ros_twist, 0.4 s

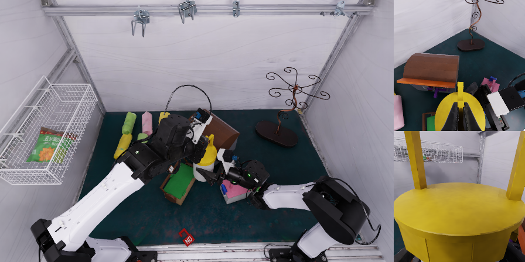R 284 30 219, 43 90 9, 90 -43 1, 79. L 282 32 348, 63 -60 -49, -69 -72 -1, 7. Camera -133 63 875, 65 -1 -76, -2 -100 0

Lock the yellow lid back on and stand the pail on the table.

right_twist: {linear: {x: -0.003, y: 0.002, z: -0.002}, angular: {x: 0.00, y: 0.00, z: 0.00}}
right_gripper: {position: 0.064}
left_twist: {linear: {x: 0.009, y: 0.010, z: -0.001}, angular: {x: -0.01, y: -0.01, z: 0.17}}
left_gripper: {position: 0.000}
